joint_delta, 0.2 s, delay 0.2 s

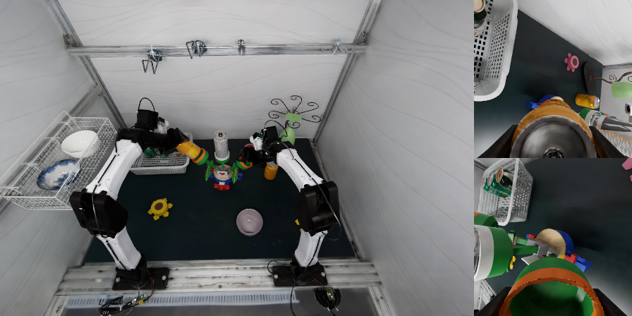R joints 14 104 91 -41 -32 22, 427 -105 202, 35 63 -69, 17 -77 -62, 75. L joints -9 105 108 -52 23 -37, 464 172 281, 55 -48 -69, 13 -76 63, 66. Camera -135 -60 882, 65 -1 -76, -2 -100 0

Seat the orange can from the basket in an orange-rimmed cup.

R500500500500500500460 L496487481525484493460
